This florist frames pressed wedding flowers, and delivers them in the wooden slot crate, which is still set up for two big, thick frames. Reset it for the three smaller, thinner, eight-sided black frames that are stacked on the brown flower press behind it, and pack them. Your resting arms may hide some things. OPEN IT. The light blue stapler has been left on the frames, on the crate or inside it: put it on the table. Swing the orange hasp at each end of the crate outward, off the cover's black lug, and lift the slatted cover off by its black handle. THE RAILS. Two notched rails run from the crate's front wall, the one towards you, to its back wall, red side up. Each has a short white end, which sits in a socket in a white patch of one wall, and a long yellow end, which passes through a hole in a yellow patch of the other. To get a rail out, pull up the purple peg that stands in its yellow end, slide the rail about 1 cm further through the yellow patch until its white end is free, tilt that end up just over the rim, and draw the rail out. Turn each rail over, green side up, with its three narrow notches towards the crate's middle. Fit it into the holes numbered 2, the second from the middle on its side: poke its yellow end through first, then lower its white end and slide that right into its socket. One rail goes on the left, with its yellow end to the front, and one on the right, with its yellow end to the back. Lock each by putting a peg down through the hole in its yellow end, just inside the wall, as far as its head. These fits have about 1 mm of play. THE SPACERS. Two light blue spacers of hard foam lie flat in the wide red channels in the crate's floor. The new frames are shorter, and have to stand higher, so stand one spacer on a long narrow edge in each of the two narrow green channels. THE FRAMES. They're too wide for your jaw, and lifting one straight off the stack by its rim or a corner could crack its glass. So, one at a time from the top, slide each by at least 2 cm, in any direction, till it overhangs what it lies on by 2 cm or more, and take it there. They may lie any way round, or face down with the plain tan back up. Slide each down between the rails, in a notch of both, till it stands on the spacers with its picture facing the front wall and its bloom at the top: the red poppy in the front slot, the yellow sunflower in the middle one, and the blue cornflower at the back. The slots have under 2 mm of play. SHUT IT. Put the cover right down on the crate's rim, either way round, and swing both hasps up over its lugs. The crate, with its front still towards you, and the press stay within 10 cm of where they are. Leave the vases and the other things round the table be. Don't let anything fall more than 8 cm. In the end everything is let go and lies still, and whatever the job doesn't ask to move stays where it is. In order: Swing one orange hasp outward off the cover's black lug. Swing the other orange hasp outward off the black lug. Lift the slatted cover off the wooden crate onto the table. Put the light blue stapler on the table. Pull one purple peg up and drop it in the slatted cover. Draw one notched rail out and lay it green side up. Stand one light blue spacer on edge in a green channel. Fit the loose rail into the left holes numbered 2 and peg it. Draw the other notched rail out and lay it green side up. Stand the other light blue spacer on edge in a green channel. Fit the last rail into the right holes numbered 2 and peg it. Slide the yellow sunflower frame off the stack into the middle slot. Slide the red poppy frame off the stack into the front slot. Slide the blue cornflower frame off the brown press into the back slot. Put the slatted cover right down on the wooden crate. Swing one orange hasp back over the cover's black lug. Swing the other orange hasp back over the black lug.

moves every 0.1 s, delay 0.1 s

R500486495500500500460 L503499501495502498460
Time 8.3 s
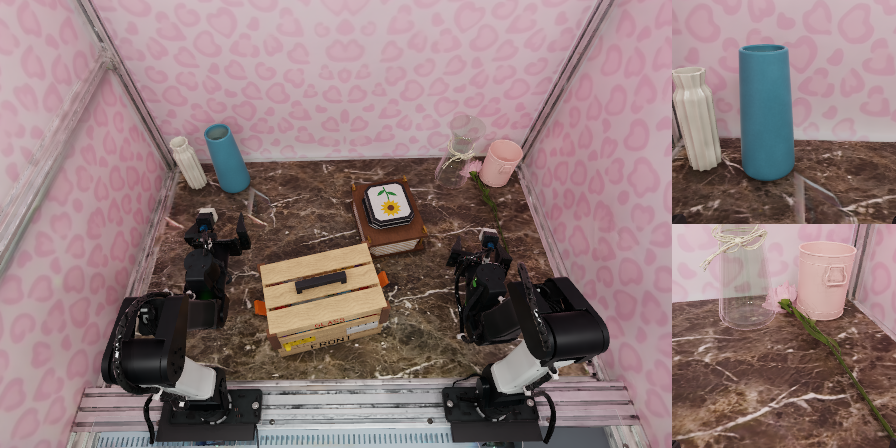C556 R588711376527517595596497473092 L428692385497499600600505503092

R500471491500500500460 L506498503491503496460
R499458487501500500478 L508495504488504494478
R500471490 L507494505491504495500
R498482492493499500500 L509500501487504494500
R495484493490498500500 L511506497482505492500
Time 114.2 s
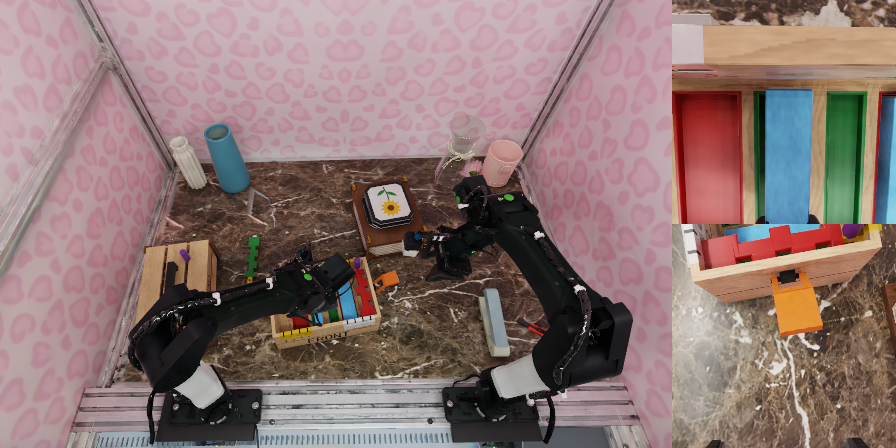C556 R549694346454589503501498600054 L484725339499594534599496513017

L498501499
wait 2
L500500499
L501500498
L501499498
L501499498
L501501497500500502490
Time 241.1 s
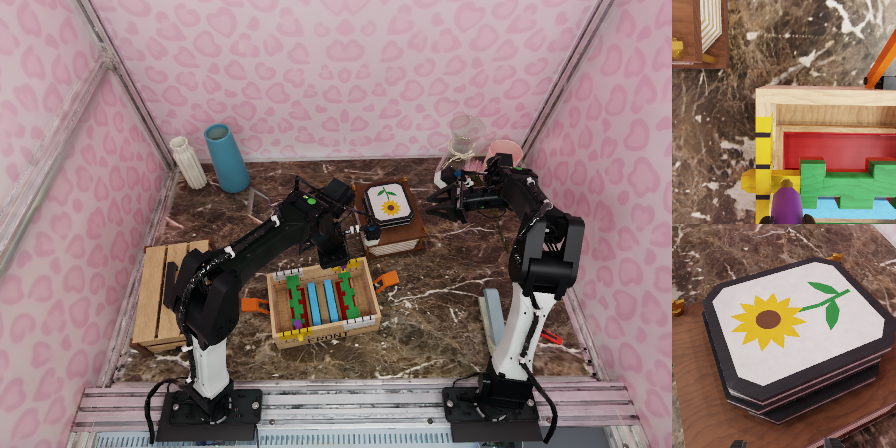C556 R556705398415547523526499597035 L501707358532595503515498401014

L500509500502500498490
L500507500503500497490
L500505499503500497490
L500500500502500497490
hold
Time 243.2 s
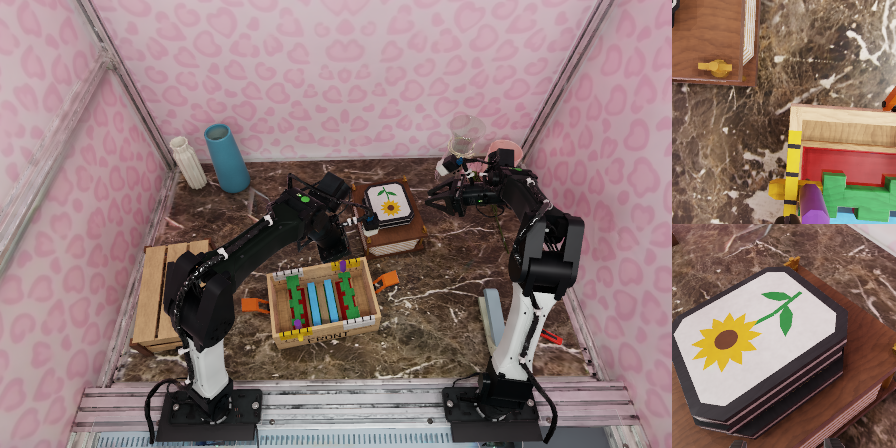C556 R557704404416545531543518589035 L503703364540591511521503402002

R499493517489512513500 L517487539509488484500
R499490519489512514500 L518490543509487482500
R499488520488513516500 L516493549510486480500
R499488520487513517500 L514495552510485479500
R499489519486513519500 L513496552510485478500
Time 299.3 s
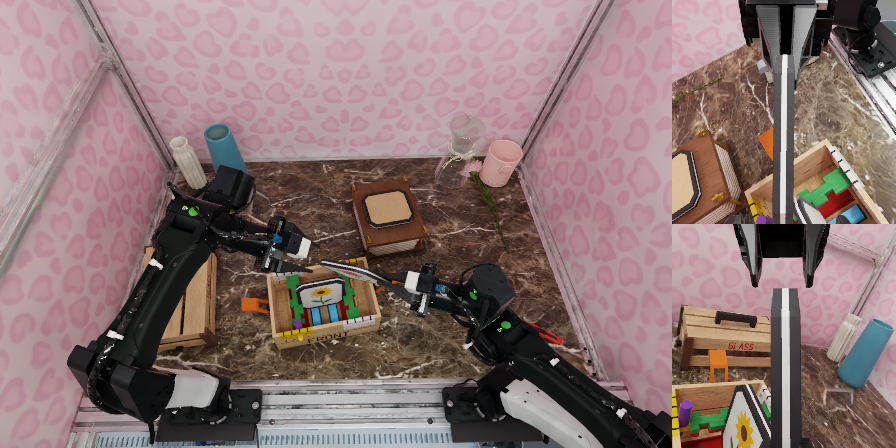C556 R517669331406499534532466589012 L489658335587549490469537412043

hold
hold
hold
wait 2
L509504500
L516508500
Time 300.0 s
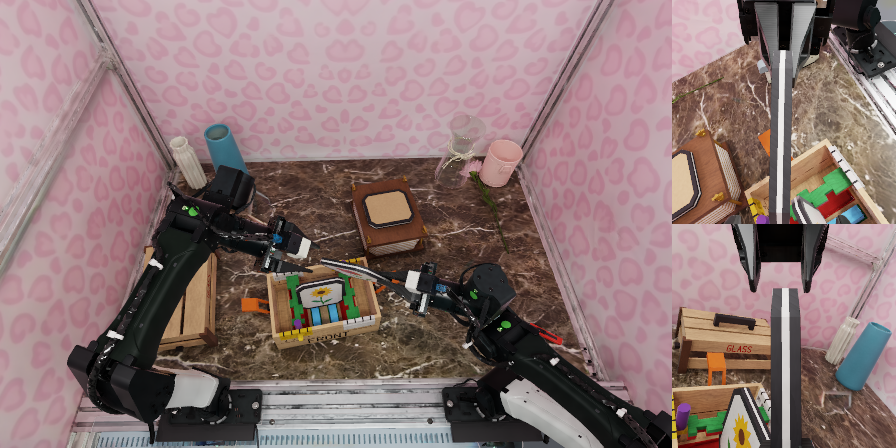C556 R517669331406498534532466588012 L489659335587549490469537412043

L521509500
L517505501
L515502503
L513502503
L514503501
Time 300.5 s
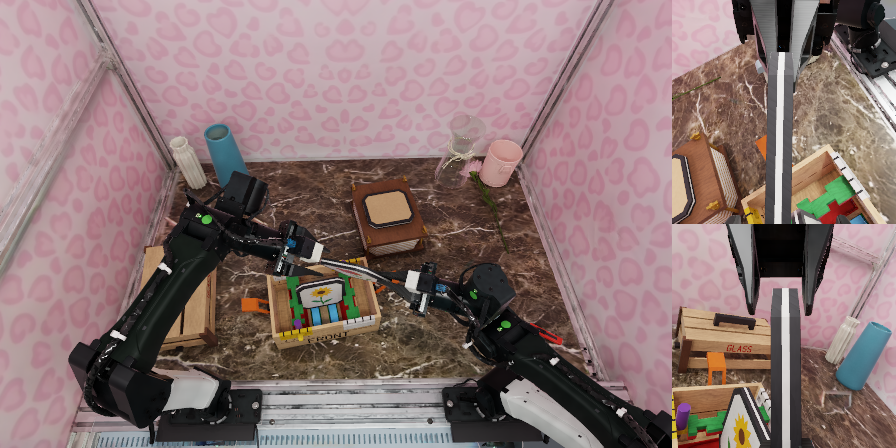C556 R517669331406498534532466588012 L494662335586550490469536412043

L513502501
L512501501501500498500
L512501500
L512502500
L511500500
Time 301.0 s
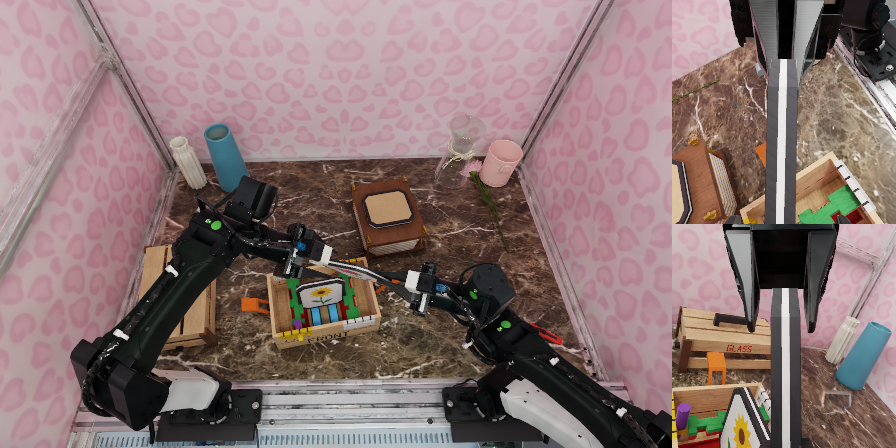C556 R517669331406498534532466588012 L498664334586549490469536412043

L508499501
L505498501
L504498500
L504498499
L504499499
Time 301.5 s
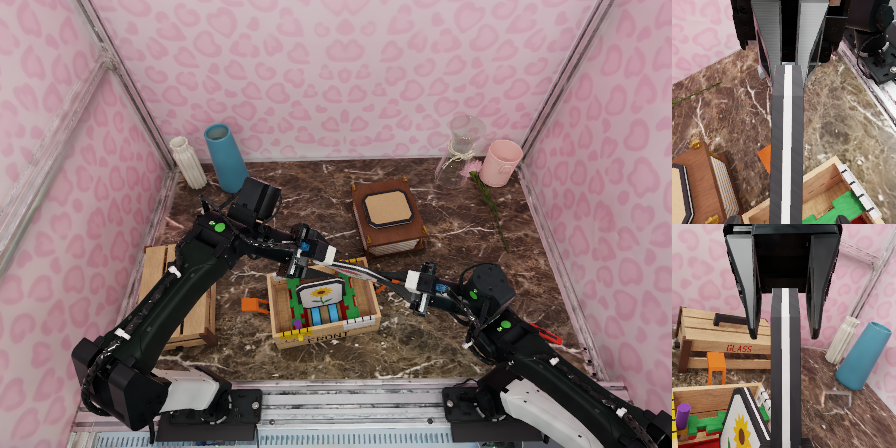C556 R517669331406498534532466588012 L499664335587549491470537412043

L503499499
L502499500
hold
L500500500500500500460
L500500500500500500460
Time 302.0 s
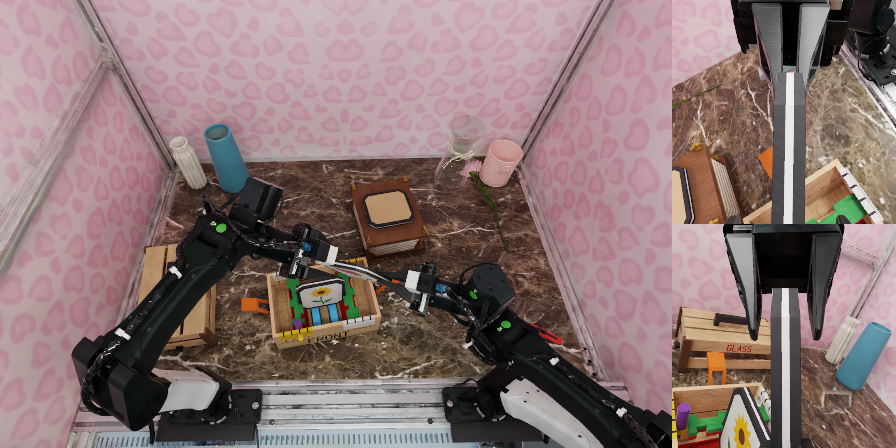C556 R517669331406498534532466588012 L500664335587548491470537412032

L500500500500500500479
L500500500500500500488
L500500500500500500488
L500500500500500500488
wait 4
R500500499500500500532
R500500500500500500532
R500501500499500500524
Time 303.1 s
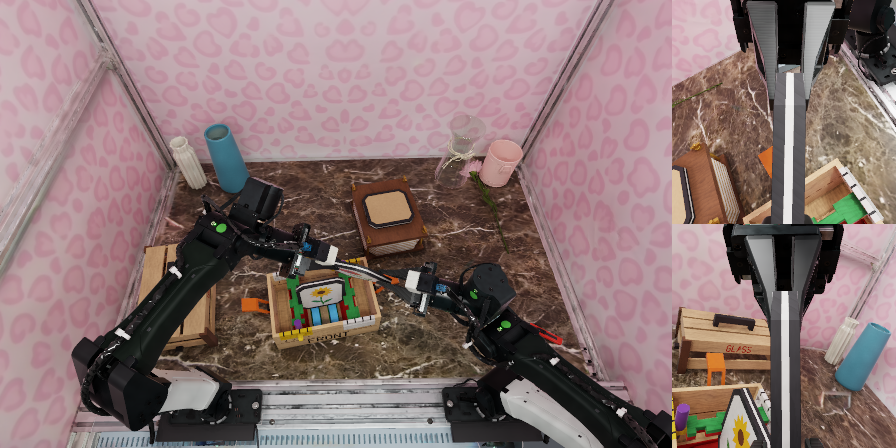C556 R517668331406497534533465588042 L500665335587549491470537412012

R500504500
R500506499 L501498499
R500506499 L501498499
R515507496 L501498499
R529507493
R536508490497500498500
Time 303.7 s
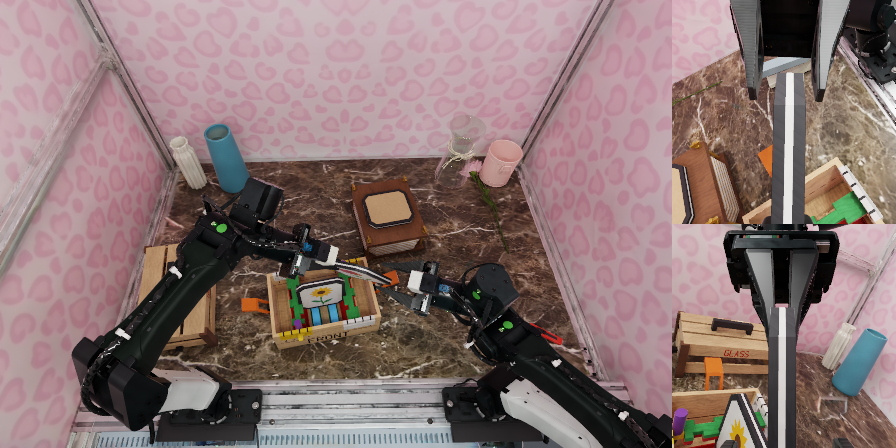C556 R519666331406495535534464587043 L500665335587549491470537412012

R532513498493499494500 L498498499496496504490
R525517508488497491500 L496498498492491509490
R515517524485498489500 L494498498490488512490
R507510530487497489500 L492497500491486513490
R502509531488497490500 L490499501491486512490
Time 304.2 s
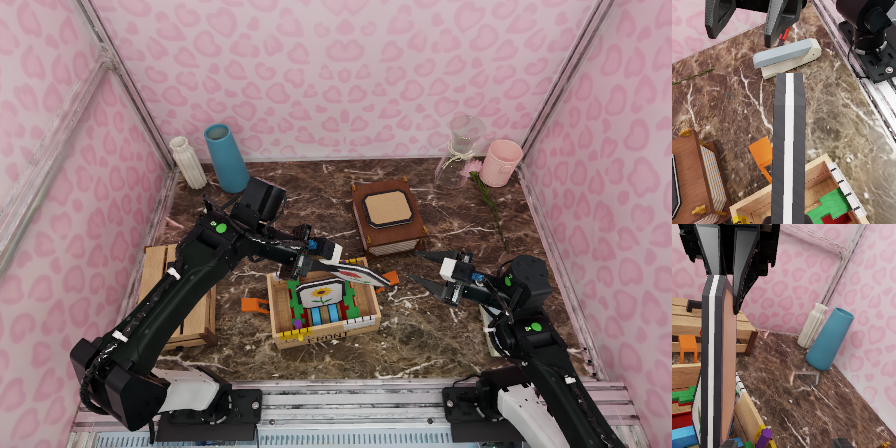C556 R533664339409503541538466586043 L499664333583555493474528408012

R503512533489498490500 L489500501491486512490
R506513535490500490500 L488500500491486512490
R507514534491500491500 L489499500492486512490
R508516534491499492500 L488499499492486512490
R509519534491498492500 L486500500493485513490
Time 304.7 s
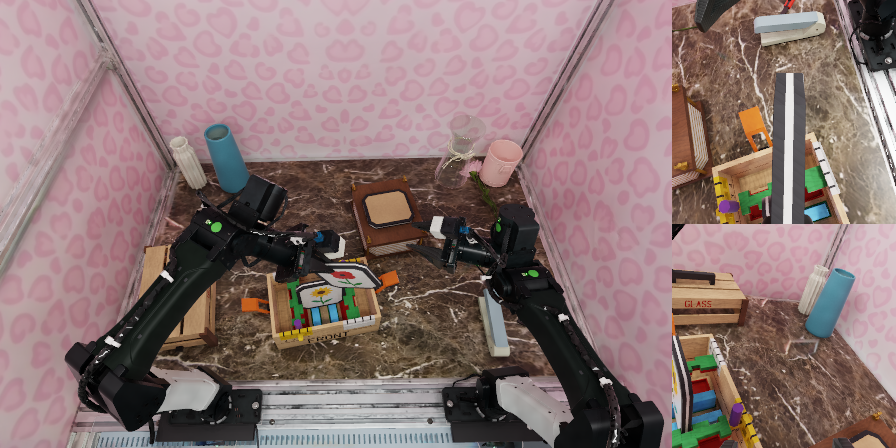C556 R534666354411517542536471589043 L496664332577564498484516403012

R509520533491498493500 L486500500493485513490
R510522531490498493500 L485501500493485513490
R511523529490497494500 L484501500494484513490
R511523528490497494500 L483502501494484512490
R512527527490497495500 L484506501495485512490
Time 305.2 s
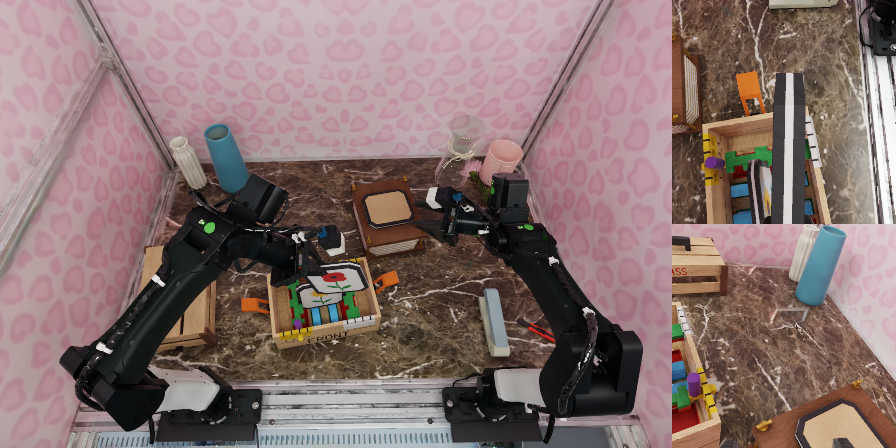C556 R540672372414531540534476591043 L492664330566575504500505400012

R513530525489496496500 L484508501496486511490
R513530524489497496500 L486509501497488510490
R514532523489496497500 L488515502498490509490
R514533520489496498500 L490522502500493507490
R514534519489496498500 L491527501500495507490
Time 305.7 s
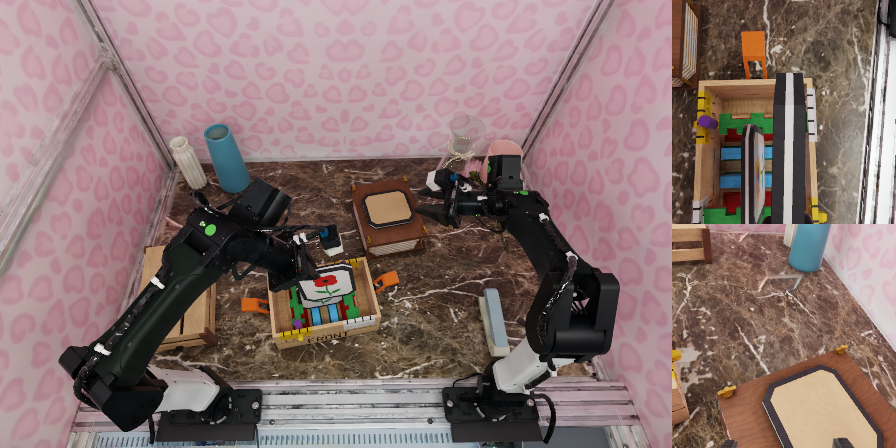C556 R545681384416539537532481593043 L488667330558581506511500401012

R515536517488496499500 L494529504502496505490
R515537515488496500500 L498527507503497504490
R514536512489496500500 L499526508504498503490
R510528504490496501500 L500517509505498501490
R507524500491496502500 L501513509505499501490
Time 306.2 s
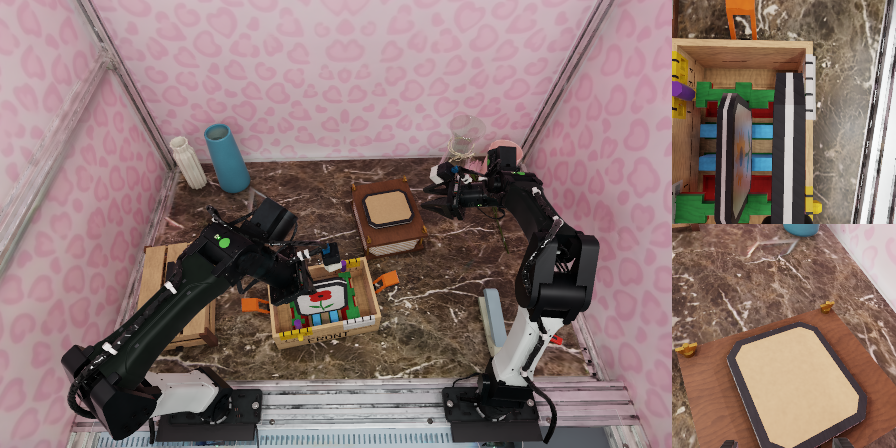C556 R552694395417546531529489595043 L486681328552585504514496401012

R506521498492496502500 L501510509505499500490
R506521499492497502500 L501511508505499501490
R506521498491498503500 L499511506504499501490
R505519497491498503500 L499509506504499501490
R504516497492498503500 L499506506504499501490
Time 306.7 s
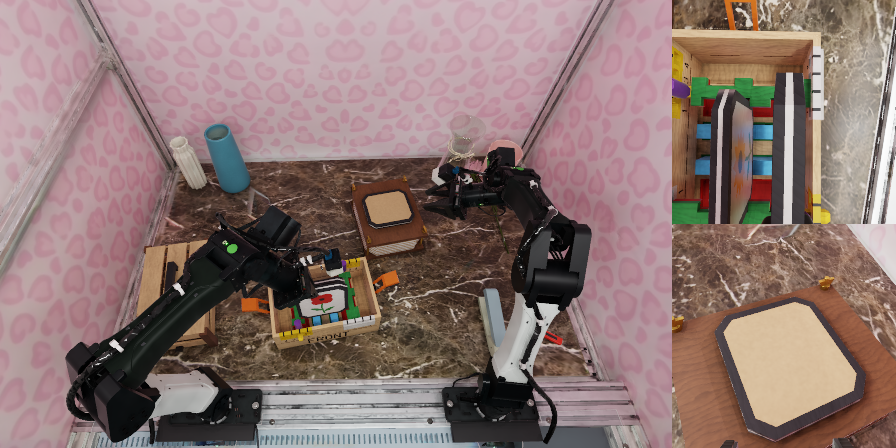C556 R555699398417547528527491596043 L486686329551586505514497401012

R503515497492498503500 L499505506504499501490
R503515496492498503500 L499506506504499501490
R503516496492499503500 L499506505504499501490
R503515495492499504500 L499506505504499501490
R502513494492499504500 L499503505503499501490
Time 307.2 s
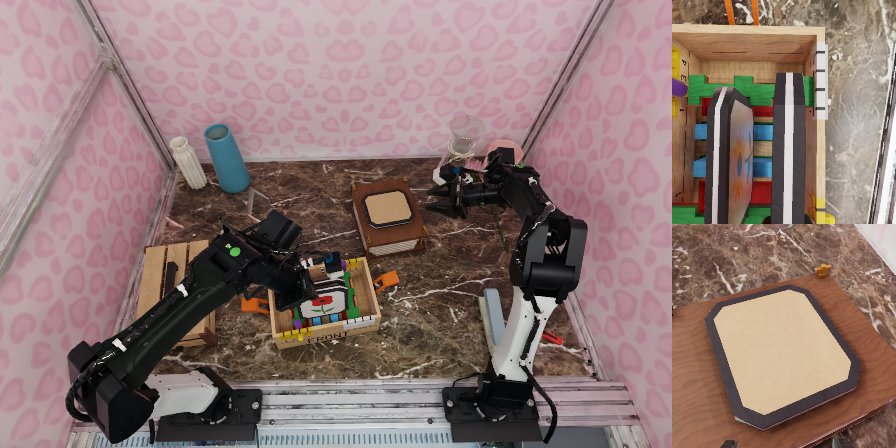C556 R556702400417548527526492596043 L486689329551586506514498401012

R500510493493499504500 L498501506503499501490
R499508493493499504500 L498500505503499501490
R499508492493499504500 L498500505503499501490
R499508492493499504500 L498500505503499501490
R499506493494499503500 L498500505503499501490
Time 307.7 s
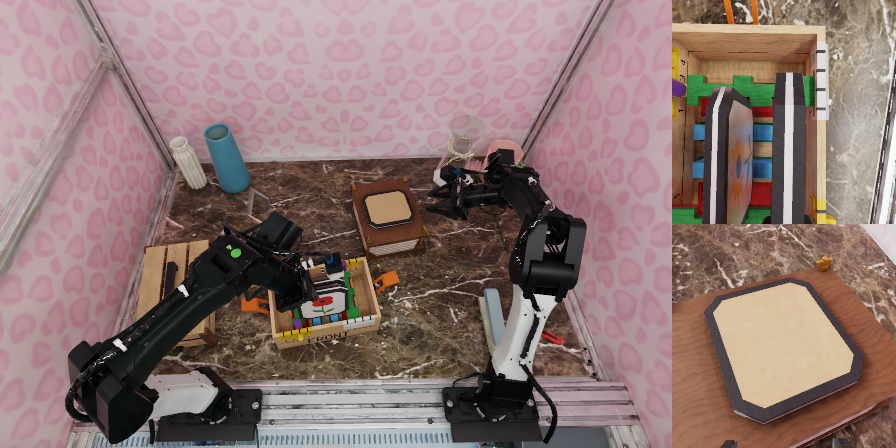C556 R557704399416548525526495596043 L486689329551586506514499401012

R499503495496499503500 L498500505503499501490
R498500497 L498500503
R499498499 L499500502
hold
hold
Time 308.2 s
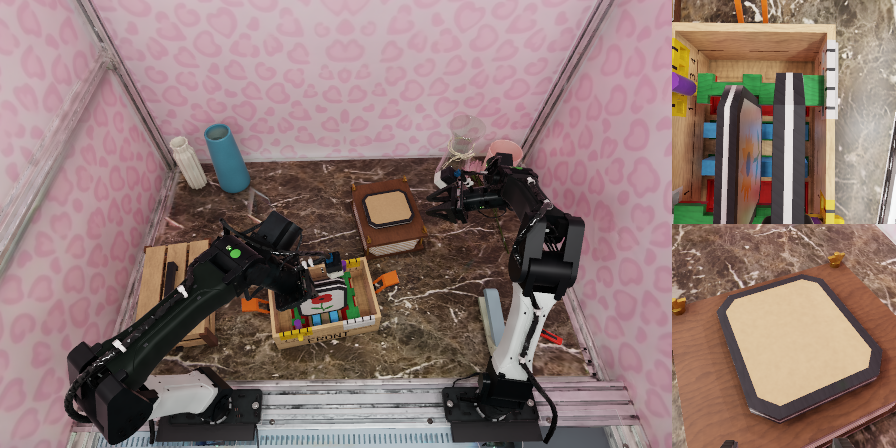C556 R556704397415547523525499597043 L486689330550586509515501401012

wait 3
L501503500498500501490
L501507501497500502490
L501510501496500503490
L502514502495500503490
L502515502495500504490
L502515502494500504490
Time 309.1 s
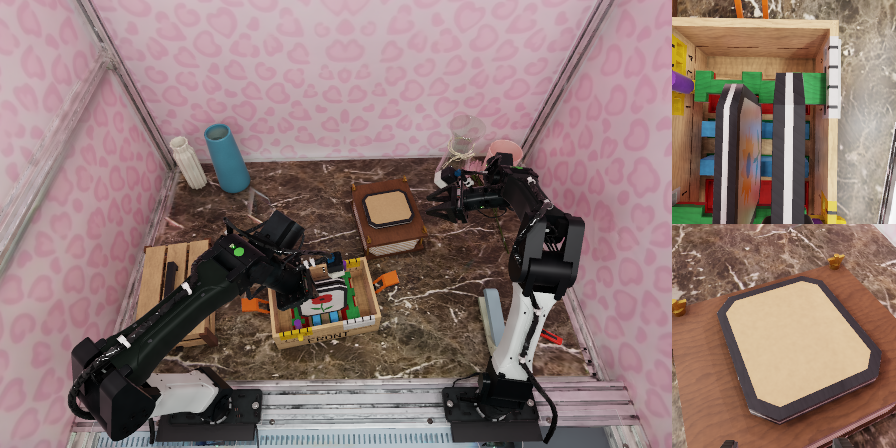C556 R556704397415547523525499597043 L486691331549587507515500401012

L502512502496500503490
L501508501497500502490
L501509500499500500490
L500513500500500499490
L500511499
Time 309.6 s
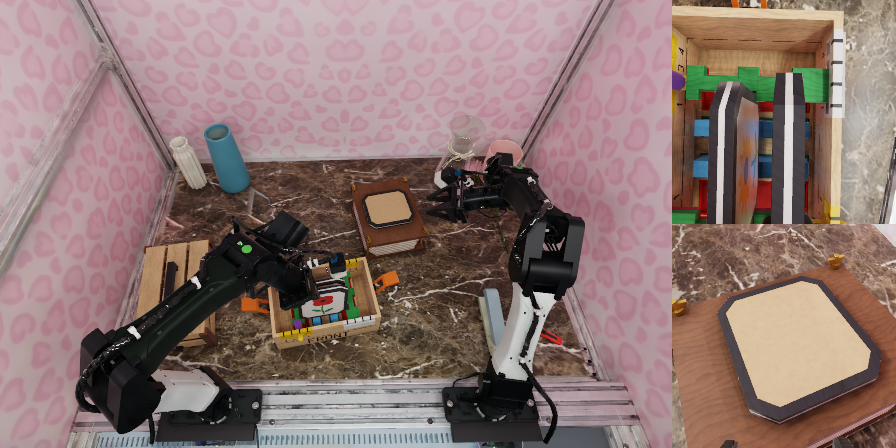C556 R556704397415547523525499597043 L487694331548588505515498401012

L498511499501500499490
L498509499
L498509499502500498490
L499508499
L499508499502500498490
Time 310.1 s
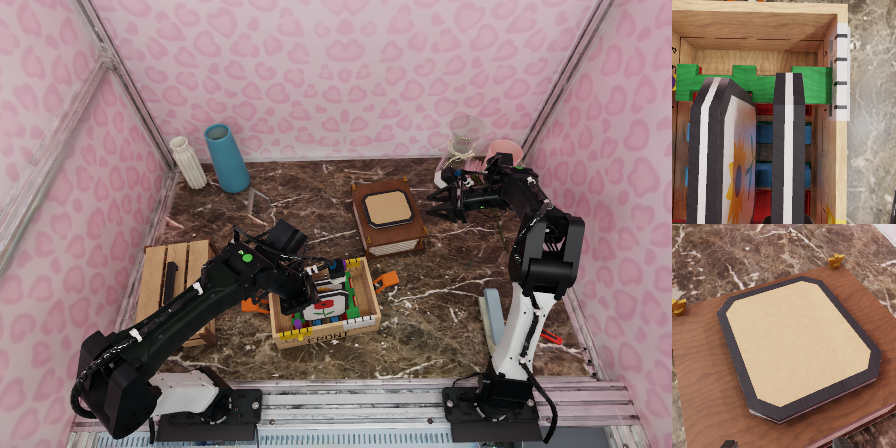C556 R556704397415547523525499597043 L487698331549587506515499401012

L499508499502500498490
L500505500
L500502500
L500502501
L500502501
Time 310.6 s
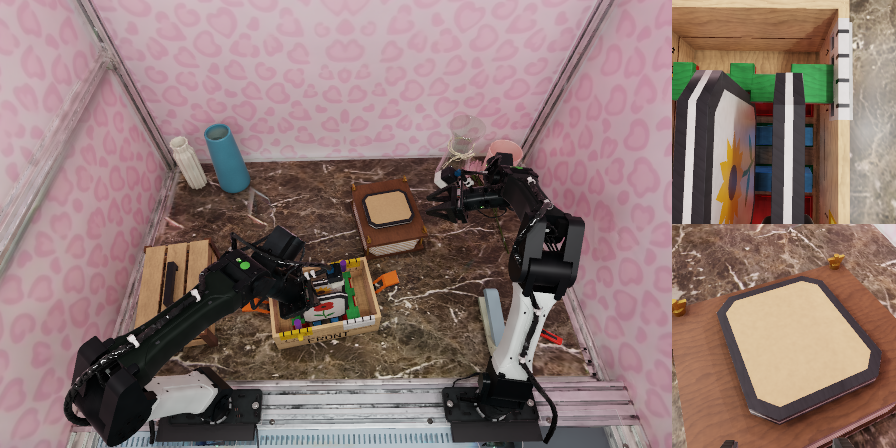C556 R556704397415547523525499597043 L486700330551586509515501401012

L500502501
L500502500
L500502500
L500502500
L500502500
L500502500
L500502500
L500502500
hold
L500502500500500500514
L500502500500500500514
L500502500500500500512
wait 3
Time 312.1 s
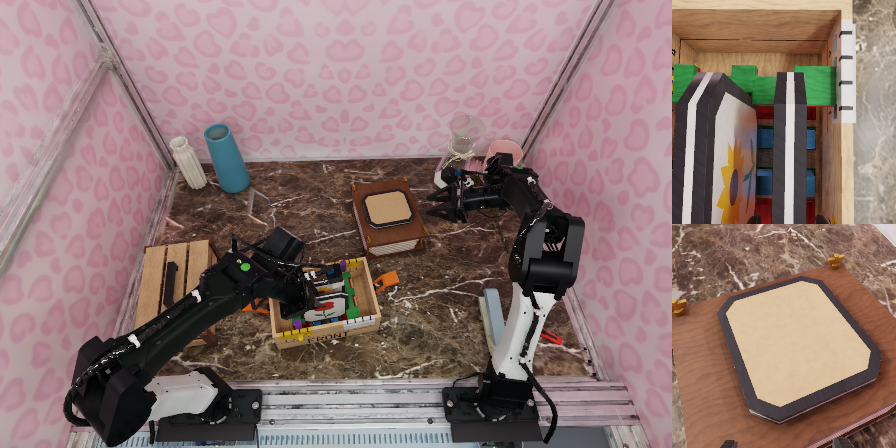C556 R556704397415547523525499597043 L487701331552585509515502401025

R501500509508500500491 L494485499
R502499518515499501491 L490471499
R502498524522499501494 L492464507500499499481
R502498525525498502500 L497464512501498498481
R501498521525497503500 L505480520501496496492
R500497518523496503500 L514492529501494495500
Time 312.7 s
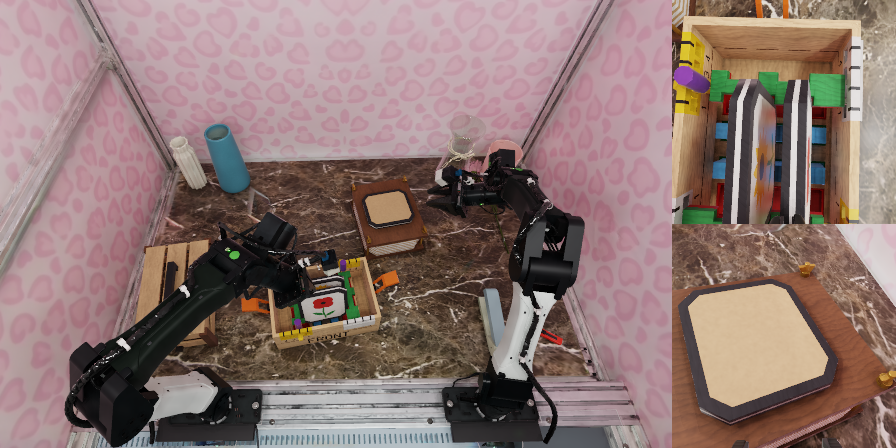C556 R558704406415542532525477594033 L485691335553584513518504402003

R499498515521496503500 L517499533501494494500
R499498512520496503500 L521498540503492492500
R498498510519496503500 L524493545506491490500
R499498509519496502500 L525491546507491489500
R499498508519496502500 L525491548507491489500
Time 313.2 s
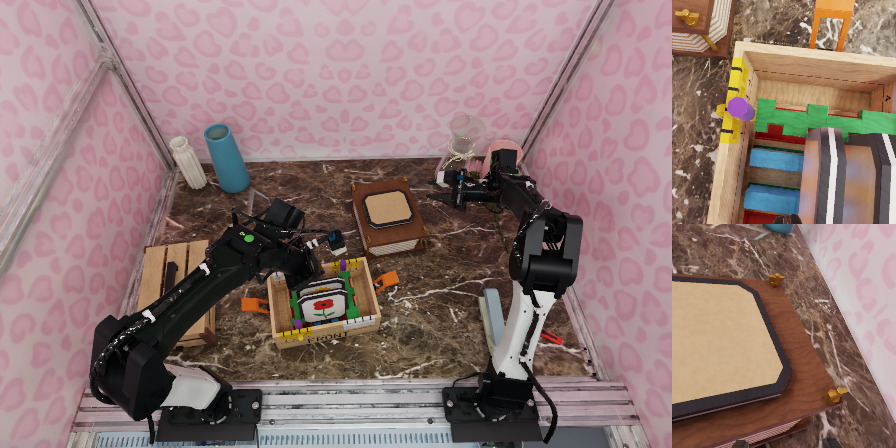C556 R559703412414534538523458588033 L490695346554582517526503403003

R499499507520496502500 L524491550507490489500
R499499506519496502500 L523491549507490488500
R499499506520495501500 L522492549508490488500
R499498505520495501500 L521492550508490487500
R499498503520495501500 L521492551508490488500
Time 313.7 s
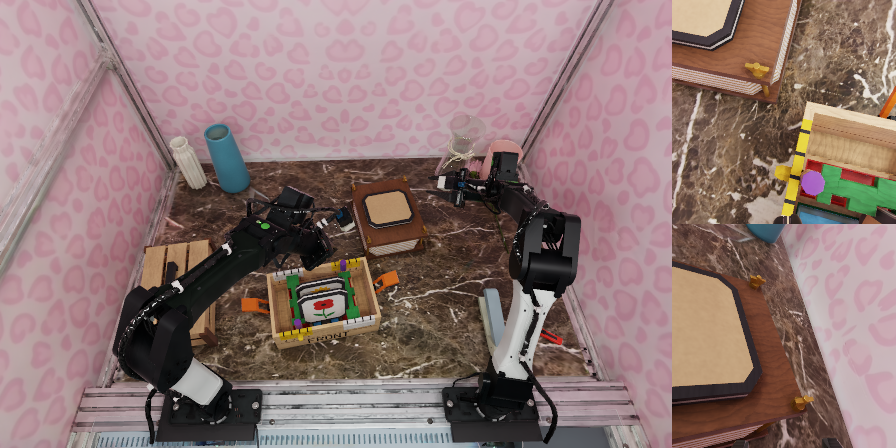C556 R559702416413524542520438576033 L498698364560575528538505408003

R499499501520495501500 L521492553508490487500
R499498501520495500500 L520492553509490486500
R499498500520495500500 L518492552509490486500
R499498499520495500500 L517493552509490486500
R499499497520495499500 L517493554509490485500
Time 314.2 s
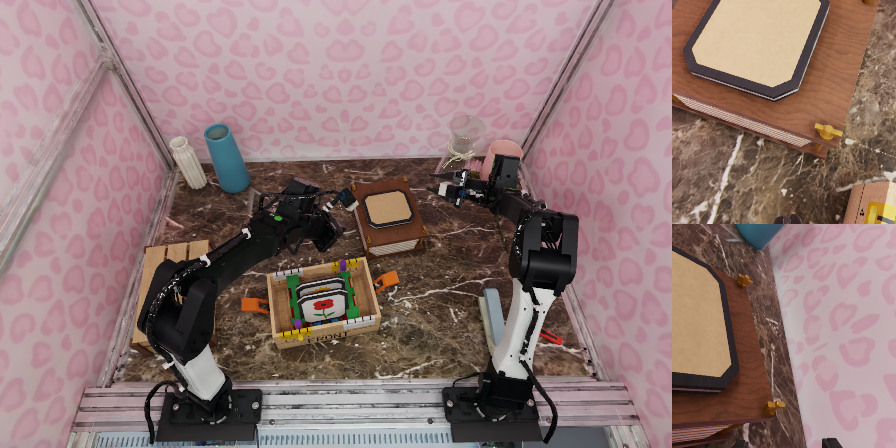C556 R559701418411515543517422561033 L503702381563567539549504413003

R499499496519495499500 L516492553510490485500
R499499495521495499500 L514498551509490485500
R498498494522495498500 L513503548509491486500
R498500494519495498500 L511502541509492487500
R498499492520495498500 L512509530508495490500
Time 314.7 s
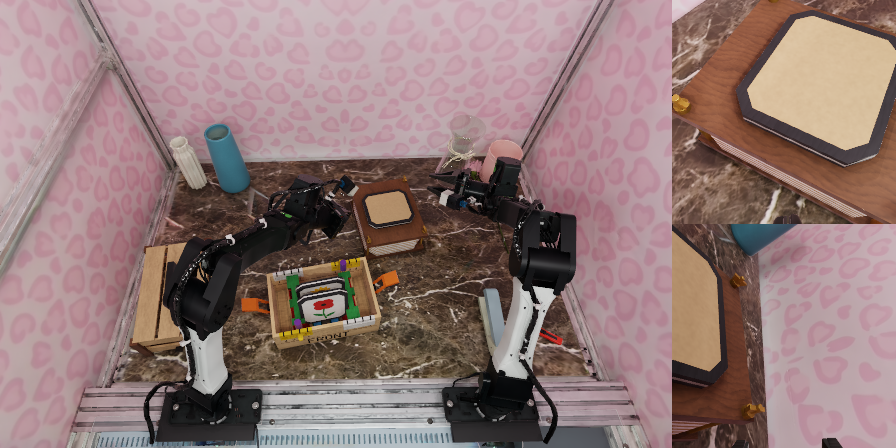C556 R559700418409507542513410543033 L507709396566557549559502419003

R499498491522495498500 L513515521507497492500
R499500490519496498500 L511515514506498494500
R499500489521495497500 L513513509504498496500
R498499487523495496500 L515507506503499497500
R498505486524495496500 L513500507503498498500
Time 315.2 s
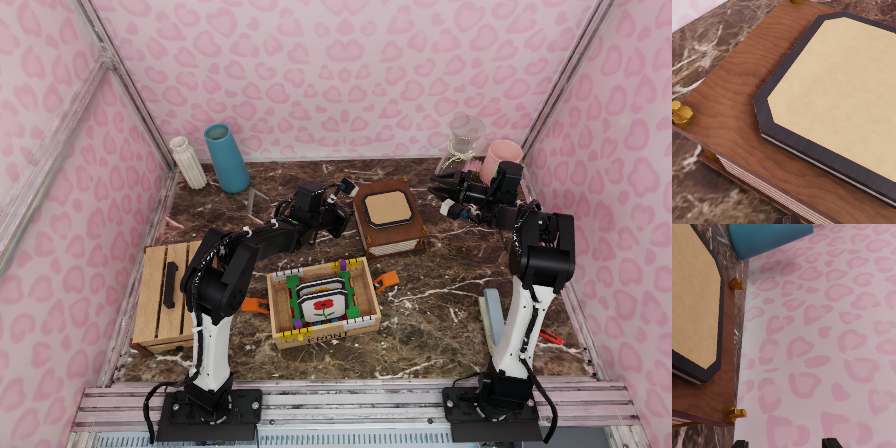C556 R559699417408501538509403524033 L510715401568551553561501421003

R498513485523495496500 L511497505503499498500
R498519489517496497500 L509494506503499498500
R498519492512497498500 L507493507504499498500
R499515494509499498500 L507493507504499498500
R499513494507499499500 L507494506503499498500
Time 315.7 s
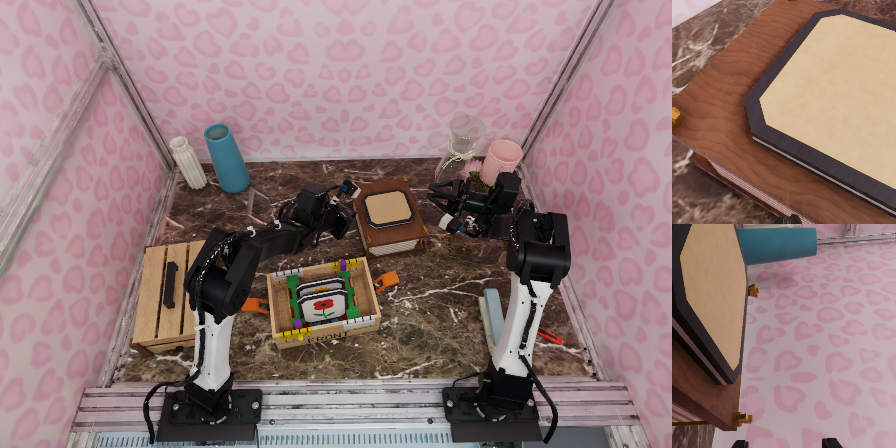C556 R559704414406497534505400504033 L511716401568550553561502421003

R499512494505500499500 L506495505503499499500
R499512495503500499500 L504497503
R499512495 L502499502
R499512496
R499513496
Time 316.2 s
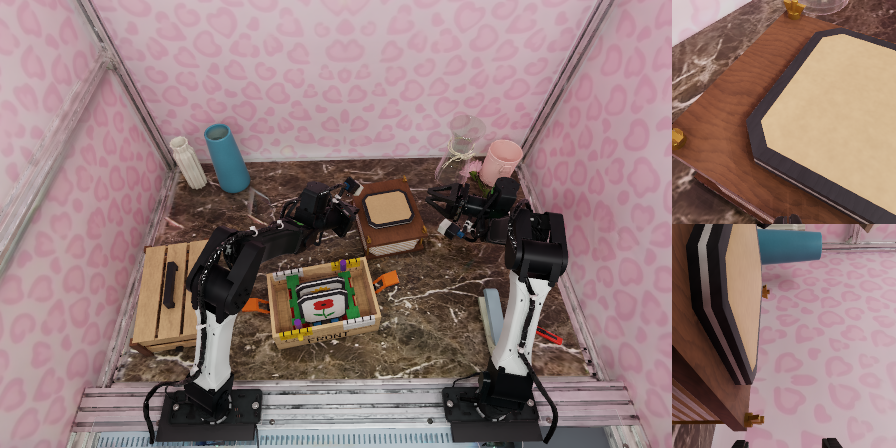C556 R559707413406496533504400500033 L513715403568548555562503421003

R499511496
R499507496
R499504496
R499504496
R499503497
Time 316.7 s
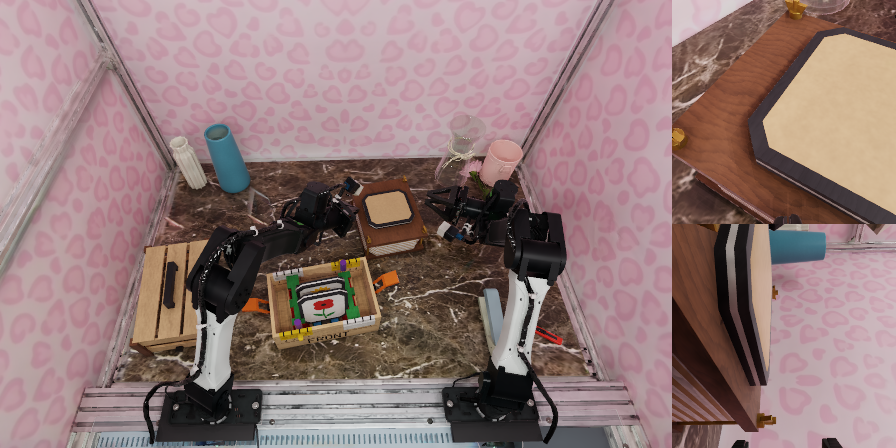C556 R559709413406496533504400500033 L513715403568548555562503421003

R500502498
hold
hold
hold
hold
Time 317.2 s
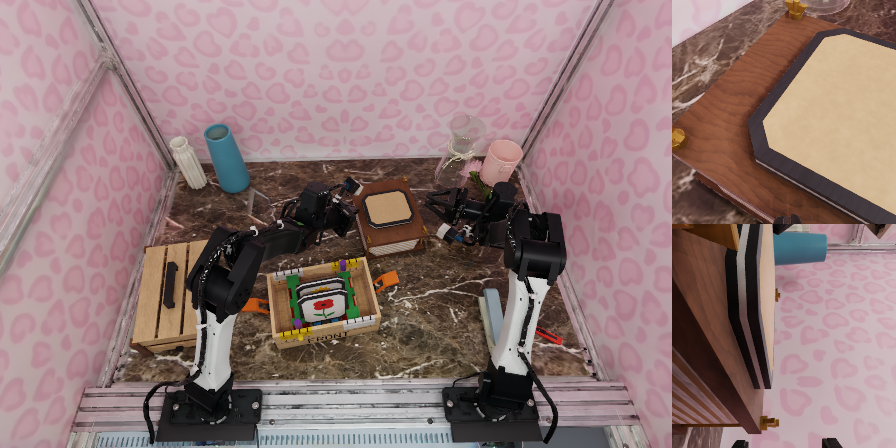C556 R559710412406496533504400500033 L513715403568548555562503421003

R498505500 L499501499499504500500
R495510500 L498502499499508500500
R494512500 L499503497499512500500
R492513500 L498506495499515501500
R491507500 L500507495498512502500
R490502501 L505507494498508501500
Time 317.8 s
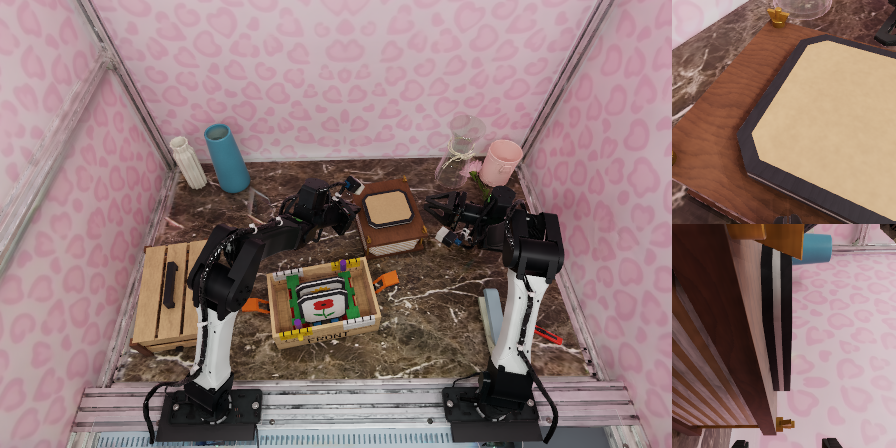C556 R558714411406496533504400500033 L514715403574547549553504416003

R490500501 L508505494498506501500
R491499502 L508505495498504501500
R493499502 L509504496498503501500
R494500502 L511504495498503501500
R494500502 L512505496498503501500
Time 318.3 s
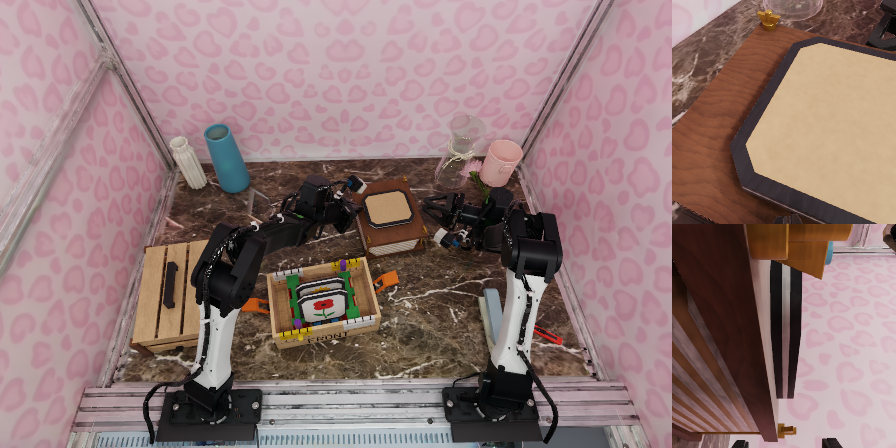C556 R557714411406496533504400498033 L517715404575547546551504414003

R495500502 L511506497
R495500501 L511507498
R497500501 L511508497497501502500
L512510496497500502500
L511511496496500502500
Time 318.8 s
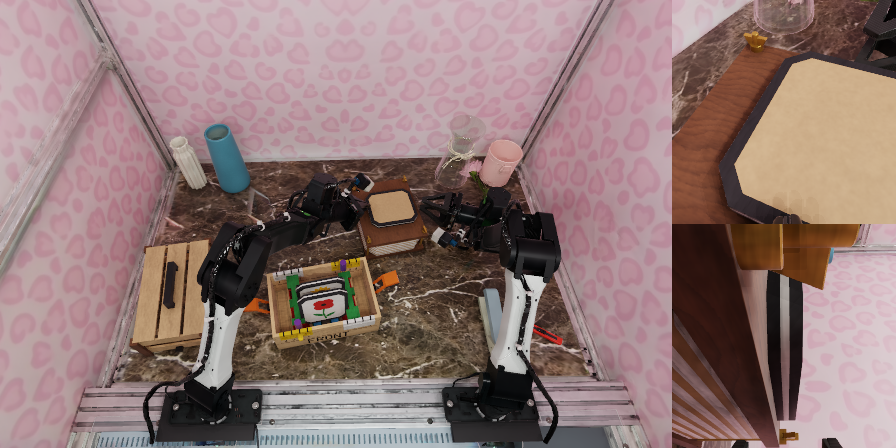C556 R556714412406496533504400500033 L521713405576545546549505413003

L511512496496500502500
L510513497495500502500
L506513497495499502500
L505513497495499503500
L504513497495499503500
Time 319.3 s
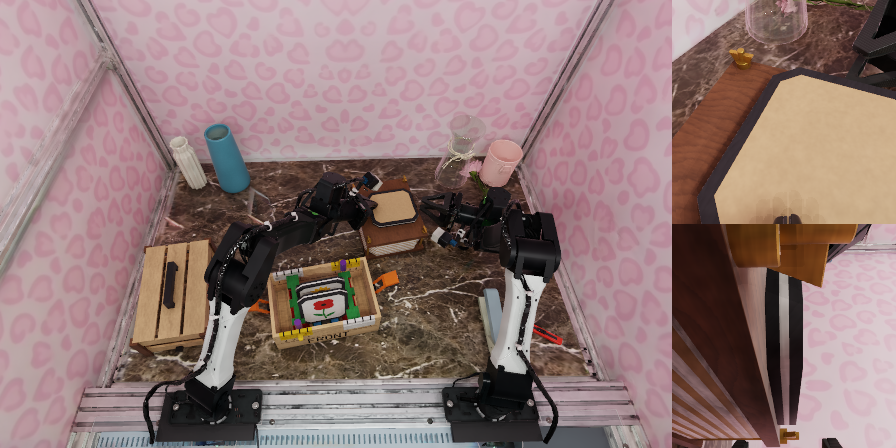C556 R556714412406496534504400500033 L526713405577545546549505413003

L505513496496500503500
L505513496496500503500
L506513496496500503500
L506513497495499502500
L503513496495499502500
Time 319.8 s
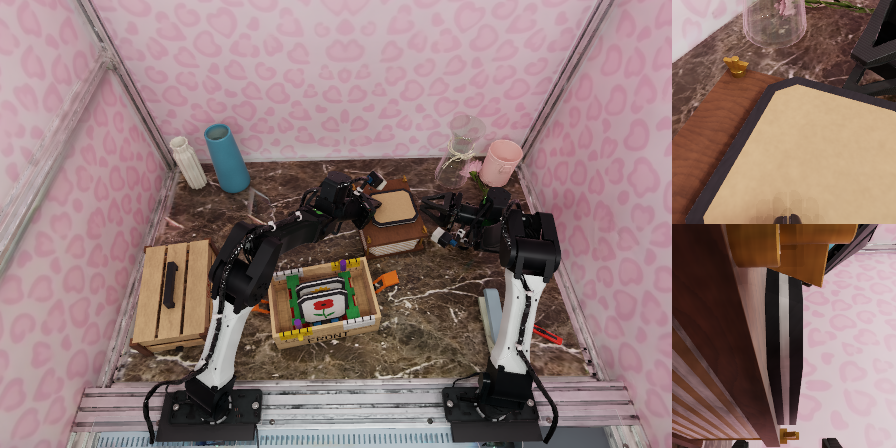C556 R556714412406496534504400500033 L529713406577545546549505413003

L500513496495499502500
L498513496496500503500
L498513496496500503500
L498513496496500503500
L498513496496500503500
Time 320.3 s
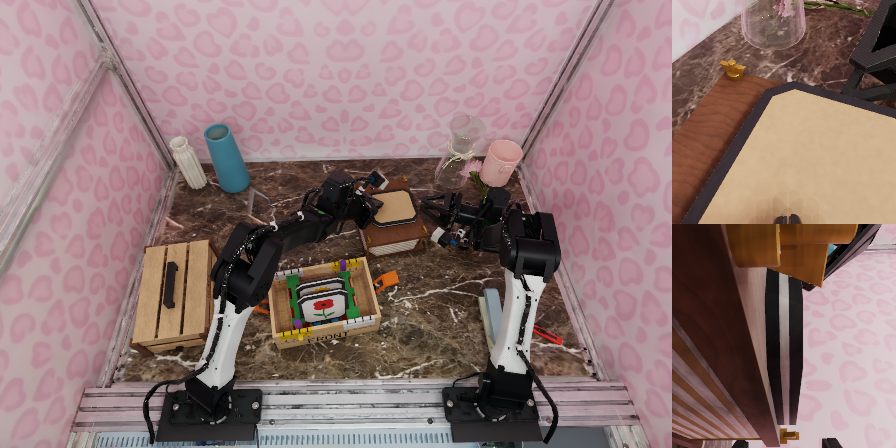C556 R556714412406496534504400500033 L530713406577545546549505413003

L498513496496500503500
L498513496496500503500
L498513496497500502500
L498513496497500502500
L498512496497500502500
